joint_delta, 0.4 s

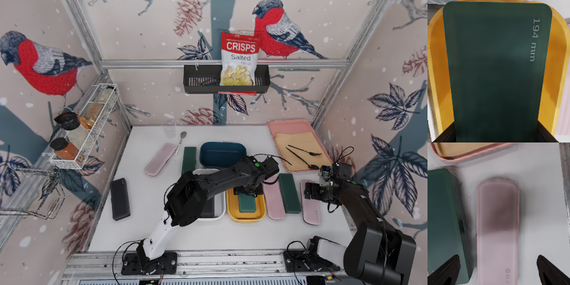R joints -22 68 39 -39 -2 -7, 238 -388 82, 35 -8 -93, -23 -97 0, 90. L joints -61 126 111 -67 -12 -59, 256 -75 100, 23 0 -97, -1 -100 0, 69. Camera -128 74 882, 64 -1 -77, -2 -100 1

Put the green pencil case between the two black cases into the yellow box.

R501586442650496498501 L499515401610504494459
